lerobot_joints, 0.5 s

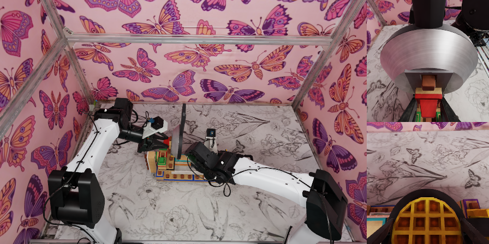R joints 54 97 72 -34 40 46, 320 -33 159, 75 -4 -66, -4 -100 1, 83. L joints -5 95 85 -68 60 81, 313 128 247, 3 -88 -48, -100 2 -9, 31. Camera -116 71 879, 64 -1 -77, 0 -100 1
{"right_j1.pos": 54.4, "right_j2.pos": 97.1, "right_j3.pos": 72.0, "right_j4.pos": -33.5, "right_j5.pos": 40.1, "right_j6.pos": 46.3, "right_grip.pos": 88, "left_j1.pos": -5.4, "left_j2.pos": 94.7, "left_j3.pos": 84.6, "left_j4.pos": -67.5, "left_j5.pos": 60.4, "left_j6.pos": 81.1, "left_grip.pos": 33}

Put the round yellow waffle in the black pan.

{"right_j1.pos": 54.4, "right_j2.pos": 96.3, "right_j3.pos": 70.3, "right_j4.pos": -31.1, "right_j5.pos": 39.5, "right_j6.pos": 44.7, "right_grip.pos": 73, "left_j1.pos": -5.4, "left_j2.pos": 94.7, "left_j3.pos": 84.6, "left_j4.pos": -67.5, "left_j5.pos": 60.4, "left_j6.pos": 81.1, "left_grip.pos": 31}
